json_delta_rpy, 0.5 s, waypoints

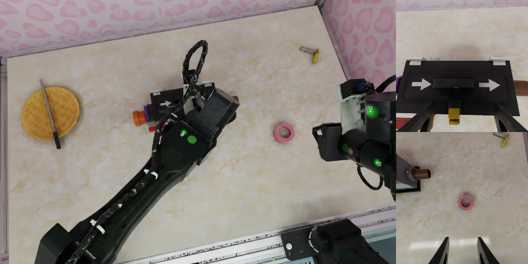R 249 -298 239, 52 0 -85, -11 -99 -6, 34. L 398 -34 150, 68 -2 -73, -2 -100 0, 70. Camera 156 3 767, 27 -6 -96, -21 -98 0

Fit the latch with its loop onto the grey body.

{"right": {"position": {"x": 0.2, "y": 0.0, "z": 0.1}, "rotation": {"roll": 0.0, "pitch": -0.1, "yaw": 0.1}, "grip": 0.35}, "left": {"position": {"x": -10.9, "y": 9.5, "z": 18.5}, "rotation": {"roll": 0.3, "pitch": -0.1, "yaw": 1.5}}}
